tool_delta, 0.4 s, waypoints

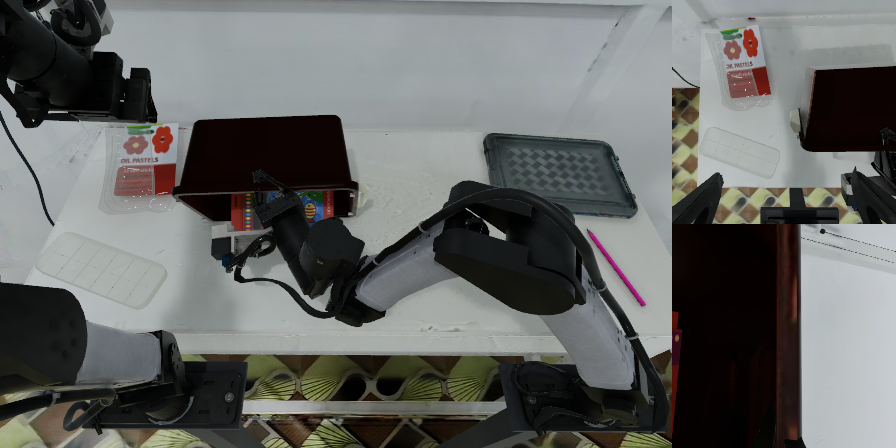R -109 473 416, -51 -19 84, -4 -97 -25, 3. L -273 333 399, 1 88 48, 100 1 -2, 92. Camera 654, 1 82 58, 100 -2 0

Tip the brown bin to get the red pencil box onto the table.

R482542538490500503497 L500500500
